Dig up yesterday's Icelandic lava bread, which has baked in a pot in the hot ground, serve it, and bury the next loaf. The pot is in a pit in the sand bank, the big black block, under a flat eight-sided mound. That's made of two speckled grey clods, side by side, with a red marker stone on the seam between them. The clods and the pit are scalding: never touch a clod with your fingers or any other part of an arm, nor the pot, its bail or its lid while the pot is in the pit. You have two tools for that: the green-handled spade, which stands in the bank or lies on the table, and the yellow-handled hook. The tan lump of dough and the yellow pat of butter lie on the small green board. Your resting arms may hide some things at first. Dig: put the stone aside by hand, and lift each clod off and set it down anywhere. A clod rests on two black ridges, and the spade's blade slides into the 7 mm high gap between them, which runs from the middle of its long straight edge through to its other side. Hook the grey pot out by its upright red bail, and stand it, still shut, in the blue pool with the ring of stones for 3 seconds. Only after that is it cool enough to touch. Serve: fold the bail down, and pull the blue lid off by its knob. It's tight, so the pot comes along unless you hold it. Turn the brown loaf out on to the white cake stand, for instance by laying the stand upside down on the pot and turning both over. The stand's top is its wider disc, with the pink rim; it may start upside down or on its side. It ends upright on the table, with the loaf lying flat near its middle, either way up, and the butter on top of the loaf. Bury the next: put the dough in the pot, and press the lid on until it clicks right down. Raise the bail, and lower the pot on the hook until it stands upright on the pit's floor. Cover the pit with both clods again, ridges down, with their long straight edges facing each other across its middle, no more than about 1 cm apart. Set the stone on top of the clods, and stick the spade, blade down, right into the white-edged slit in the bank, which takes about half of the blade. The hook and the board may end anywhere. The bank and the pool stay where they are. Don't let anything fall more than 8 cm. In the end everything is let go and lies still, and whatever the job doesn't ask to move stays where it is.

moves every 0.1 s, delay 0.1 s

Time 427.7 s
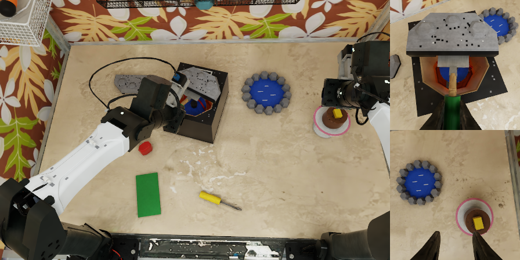C566 R580672353506585552599501486042 L476681347534576555584502446020

L501510498497500502490
L501512498497500502490
L501513498497500502490
L500513498497500502490
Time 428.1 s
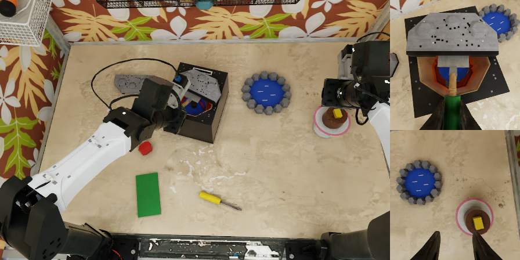C566 R580672353506585552599501486042 L476683346533578554584502446020

L500509499497500502490
L500506500
L500504500
L500503499
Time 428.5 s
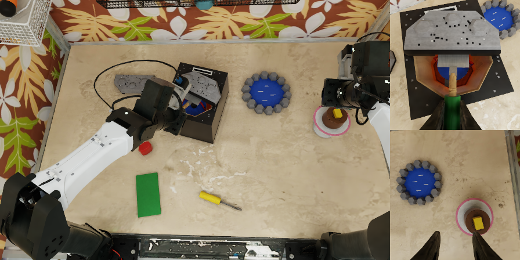C566 R580672353506585552599501486042 L476685346533578553584502445020

L500502499
L500502499
L500502499
L500502499
L499502499
L499502498
